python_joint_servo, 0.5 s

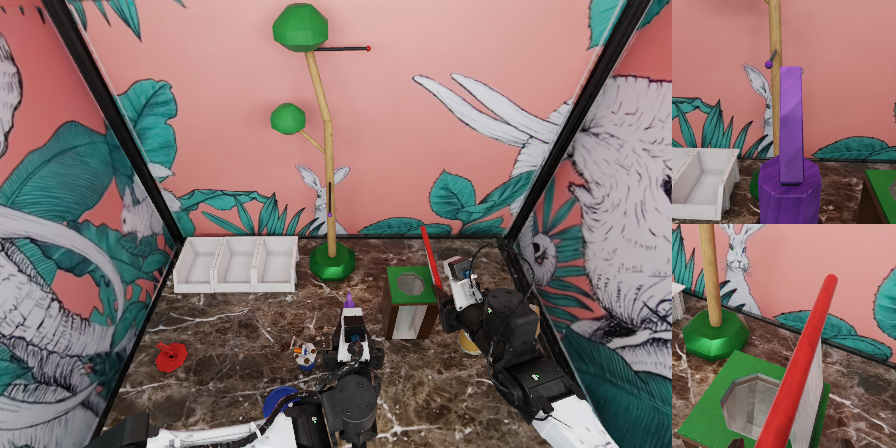R joints 17 58 51 -10 2 -10, 349 -200 298, 92 25 -31, 31 -94 17, 41. L joints -73 88 59 33 -76 4, 264 1 325, 100 5 1, 5 -100 -2, 18. Camera -48 15 882, 70 1 -71, 0 -100 -1
right.servo_j([0.304, 1.010, 0.882, -0.176, 0.036, -0.174])
right.gripper.move(0.041)
left.servo_j([-1.269, 1.532, 1.022, 0.568, -1.327, 0.072])
left.gripper.move(0.018)

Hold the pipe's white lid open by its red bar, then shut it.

right.gripper.move(0.040)
left.servo_j([-1.269, 1.486, 1.140, 0.427, -1.327, 0.068])
left.gripper.move(0.000)
